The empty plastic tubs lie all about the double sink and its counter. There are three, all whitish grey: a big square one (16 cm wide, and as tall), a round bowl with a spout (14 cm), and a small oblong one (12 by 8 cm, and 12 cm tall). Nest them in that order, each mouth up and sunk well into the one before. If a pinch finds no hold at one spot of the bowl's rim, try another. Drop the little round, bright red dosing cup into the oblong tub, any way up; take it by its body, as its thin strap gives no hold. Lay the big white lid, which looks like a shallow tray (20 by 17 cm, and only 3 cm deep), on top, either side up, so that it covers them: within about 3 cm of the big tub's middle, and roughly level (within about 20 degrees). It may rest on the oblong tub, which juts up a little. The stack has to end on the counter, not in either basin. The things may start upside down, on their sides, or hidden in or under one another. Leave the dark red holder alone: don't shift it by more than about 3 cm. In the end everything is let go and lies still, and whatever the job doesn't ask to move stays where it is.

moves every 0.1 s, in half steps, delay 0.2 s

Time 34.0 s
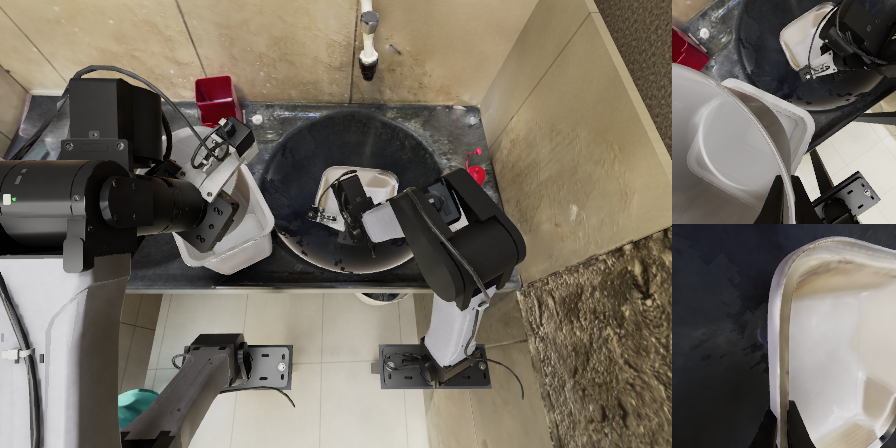C566 R516693338494589545519457588006 L467606304519588543581510442006

R497526492
R495524492
R495524492
R495520492
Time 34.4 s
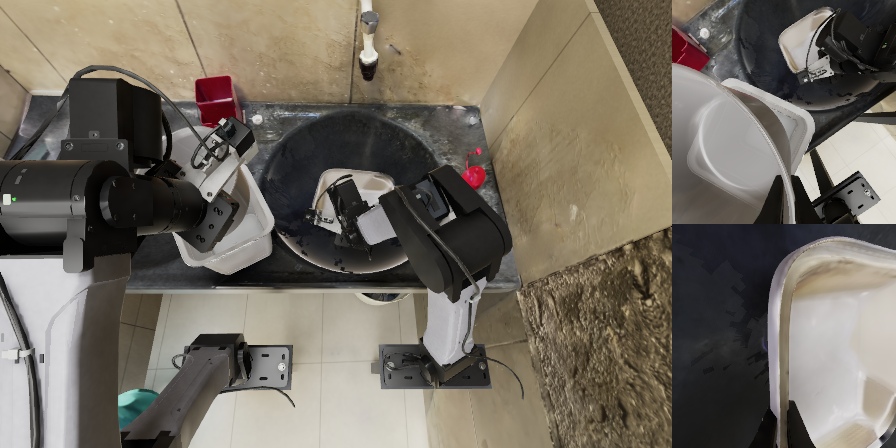C566 R514695338493589546519456588006 L467606304519588543581511442006

R498514494
R500510496
R502508496
R502508494
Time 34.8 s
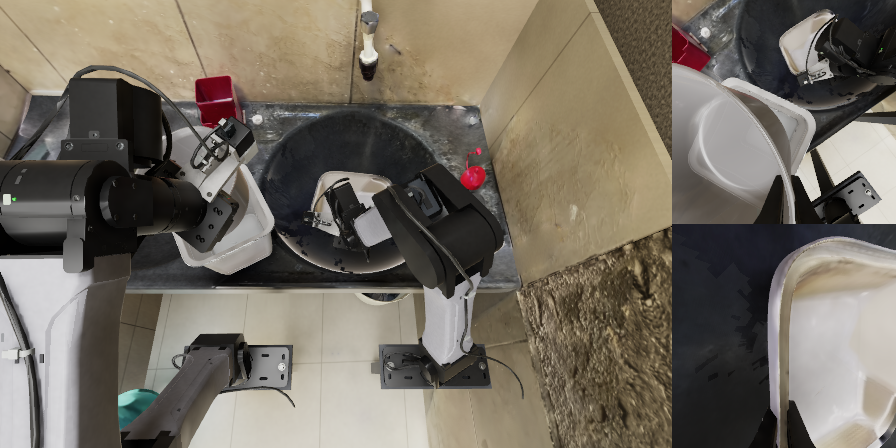C566 R513698337494589546519456588006 L467606304519588543581511442006

R502510494
R502508494
R502508494
R502504496
